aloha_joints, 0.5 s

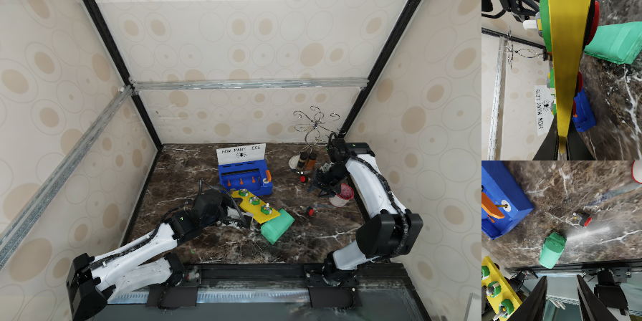R joints 0 88 89 -91 -18 24, 254 -251 225, -2 30 -95, -40 -88 -27, 40. L joints -51 55 40 -14 -2 72, 213 49 231, 59 -66 -47, -50 16 -85, 8. Camera -135 40 883, 65 1 -76, 0 -100 -1
[-0.896, 0.956, 0.703, -0.240, -0.042, 1.265, 0.08, 0.007, 1.531, 1.549, -1.591, -0.308, 0.413, 0.43]

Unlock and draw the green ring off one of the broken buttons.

[-0.934, 0.984, 0.748, -0.262, -0.034, 1.449, 0.00, 0.194, 1.426, 1.549, -1.589, -0.398, 0.648, 0.52]
